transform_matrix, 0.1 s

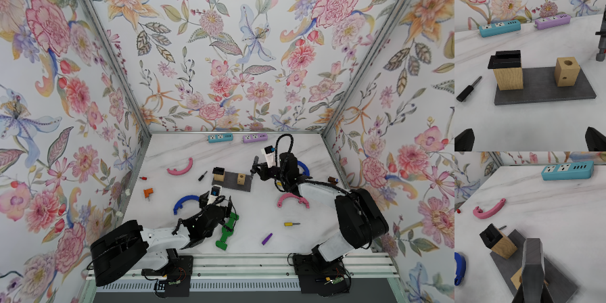R 388 -72 144, 58 69 -43, 57 -72 -40, 10. L 253 101 109, 91 -24 -34, -26 -97 -1, 94. Camera -128 70 892, 63 -1 -77, -1 -100 0
right matrix: 0.585 0.566 0.581 0.388 0.012 -0.722 0.692 -0.072 0.811 -0.398 -0.430 0.144; gripper: 0.010
left matrix: 0.330 -0.256 0.909 0.253 -0.093 -0.967 -0.239 0.101 0.939 -0.006 -0.343 0.109; gripper: 0.094

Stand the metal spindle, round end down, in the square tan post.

right matrix: 0.347 0.776 0.526 0.386 0.125 -0.594 0.795 -0.042 0.929 -0.210 -0.303 0.176; gripper: 0.000
